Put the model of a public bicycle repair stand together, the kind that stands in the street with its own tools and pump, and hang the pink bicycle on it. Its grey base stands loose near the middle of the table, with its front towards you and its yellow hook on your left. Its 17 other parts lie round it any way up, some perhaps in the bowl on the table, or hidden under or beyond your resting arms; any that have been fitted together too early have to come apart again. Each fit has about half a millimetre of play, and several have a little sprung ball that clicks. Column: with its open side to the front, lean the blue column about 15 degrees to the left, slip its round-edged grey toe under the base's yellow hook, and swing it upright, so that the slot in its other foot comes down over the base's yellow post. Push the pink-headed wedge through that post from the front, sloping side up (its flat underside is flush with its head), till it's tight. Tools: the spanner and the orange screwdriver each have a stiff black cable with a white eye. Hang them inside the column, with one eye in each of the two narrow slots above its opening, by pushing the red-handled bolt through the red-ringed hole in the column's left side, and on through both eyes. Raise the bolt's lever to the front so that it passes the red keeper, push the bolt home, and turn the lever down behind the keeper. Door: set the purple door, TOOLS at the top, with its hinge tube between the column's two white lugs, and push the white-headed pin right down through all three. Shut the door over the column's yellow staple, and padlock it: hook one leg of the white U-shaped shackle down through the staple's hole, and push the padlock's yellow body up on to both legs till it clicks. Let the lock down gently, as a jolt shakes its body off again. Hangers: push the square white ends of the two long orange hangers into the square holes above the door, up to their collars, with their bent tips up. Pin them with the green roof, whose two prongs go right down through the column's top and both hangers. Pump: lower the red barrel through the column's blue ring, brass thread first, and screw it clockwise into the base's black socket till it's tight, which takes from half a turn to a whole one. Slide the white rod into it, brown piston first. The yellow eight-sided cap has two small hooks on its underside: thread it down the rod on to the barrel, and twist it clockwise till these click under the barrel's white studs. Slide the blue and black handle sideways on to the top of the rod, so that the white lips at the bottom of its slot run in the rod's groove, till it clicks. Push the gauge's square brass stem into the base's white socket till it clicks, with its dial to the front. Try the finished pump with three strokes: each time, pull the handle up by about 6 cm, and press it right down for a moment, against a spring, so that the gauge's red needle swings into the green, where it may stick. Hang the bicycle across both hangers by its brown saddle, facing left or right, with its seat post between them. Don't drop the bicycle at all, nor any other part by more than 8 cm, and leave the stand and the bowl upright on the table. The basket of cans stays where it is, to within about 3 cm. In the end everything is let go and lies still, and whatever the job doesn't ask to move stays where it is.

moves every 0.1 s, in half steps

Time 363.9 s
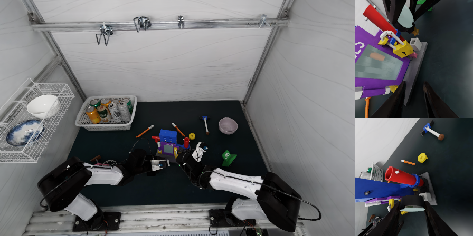C550 R510693355486555582574561472044 L481706348573551546518551416033

R490432530554514523490
R491442525549514521490
R493446521545512520490
R496458517539510517490
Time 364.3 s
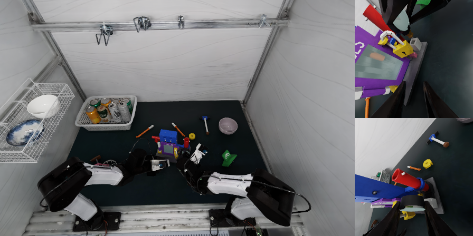C550 R509693357487541590572566480044 L481706348573551546518551416033

R500468514532510516490
R501478510526508513490
R501482508520506511490
R501478508516506510490
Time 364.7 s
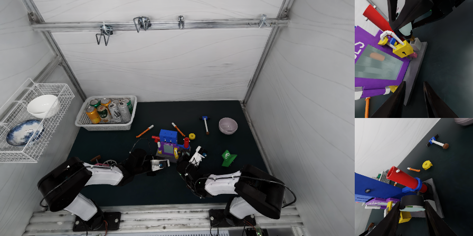C550 R509696357489536593573566483044 L481706348573551546518551416033

R501476508514504510490
R501472506514504510490
R501472506514504510490
R501470506514504510490
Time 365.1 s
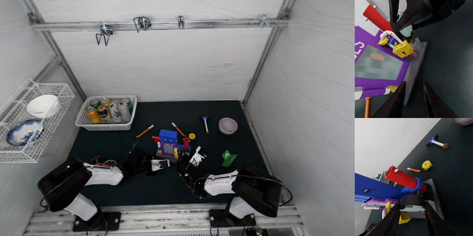C550 R509697358489535593573566483043 L481706348573551546518551416033

R501470506512504511490
R501470504512504511490
R501470504512504511490
R501472504511504509490
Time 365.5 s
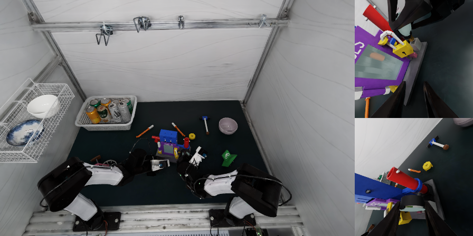C550 R509696358490533594572568484043 L481706348573551546518551416033

R501476504509502507490
R499482504505500505490
R500488502
R500494500
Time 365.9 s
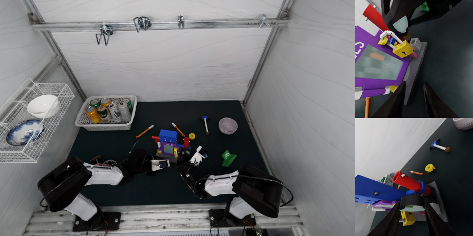C550 R509693358489530595570570486043 L481706348573551546518551416033

hold
hold
hold
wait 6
R500502500500502502490
